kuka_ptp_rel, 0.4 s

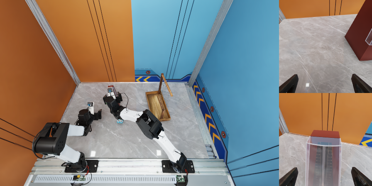R joints 53 138 105 20 37 7, 477 158 148, 95 26 -20, 27 -96 3, 93. L joints -2 90 21 43 -1 3, 382 300 61, 90 0 -44, -2 -100 -6, 93. Camera -125 -70 881, 64 1 -77, 0 -100 -1

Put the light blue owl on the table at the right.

R: PTP_REL {A1 4.54, A2 -8.97, A3 -10.60, A4 -4.99, A5 5.09, A6 6.34}
R: GRIP(93.4)
